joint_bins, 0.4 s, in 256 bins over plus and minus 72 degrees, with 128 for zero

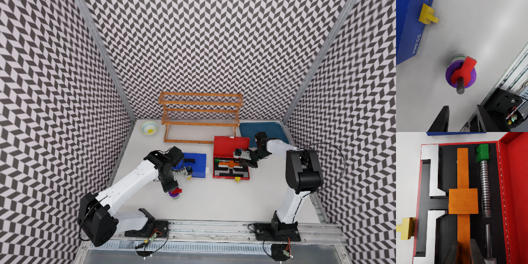R joints 5 108 68 -46 -34 -81, 335 -181 57, 1 57 -82, 100 -4 -2, 14. L joints -35 71 59 -75 0 29, 161 193 145, 2 -4 -100, -90 -44 0, 33. Camera -139 46 908, 64 3 -77, 3 -100 -1

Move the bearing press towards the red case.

127 127 122 136 127 128 0 128 130 121 137 128 128 89
